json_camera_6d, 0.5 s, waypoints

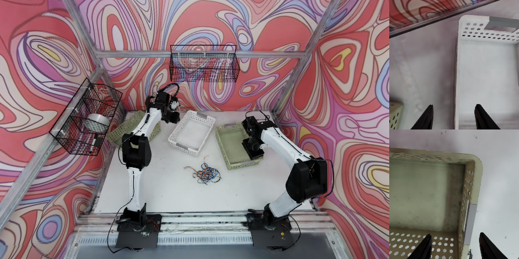R 296 132 853, 10 56 82, 29 78 -56, 55. L -122 -66 994, 30 15 94, 91 24 -33, 46. Camera 879, 0 -63 -78
{"right": {"position": [0.296, 0.132, 0.853], "rotation": [0.951, -0.297, 0.083, 0.291, 0.776, -0.560], "gripper": 0.055}, "left": {"position": [-0.122, -0.066, 0.994], "rotation": [0.276, -0.959, 0.067, 0.914, 0.240, -0.326], "gripper": 0.046}}

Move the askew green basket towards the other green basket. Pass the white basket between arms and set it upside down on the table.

{"right": {"position": [0.296, 0.142, 0.839], "rotation": [0.967, -0.236, 0.092, 0.240, 0.741, -0.628], "gripper": 0.054}, "left": {"position": [-0.116, -0.061, 0.995], "rotation": [0.292, -0.953, 0.086, 0.904, 0.246, -0.349], "gripper": 0.046}}
